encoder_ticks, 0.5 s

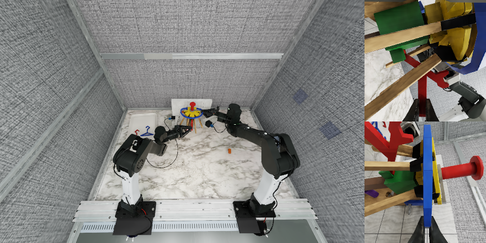R joints 13 111 71 32 -47 -85, 486 -66 241, 50 86 -9, 19 -1 98, 7. L joints -21 115 49 77 49 -82, 388 17 197, 32 -94 12, -29 2 96, 10. Camera -57 67 796, 64 0 -77, 0 -100 0
2191,3305,2859,2413,1512,1078,7,1806,3362,2603,2920,2609,1111,10

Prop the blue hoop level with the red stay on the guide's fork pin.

2191,3305,2859,2413,1512,1078,0,1805,3348,2603,2895,2605,1094,0
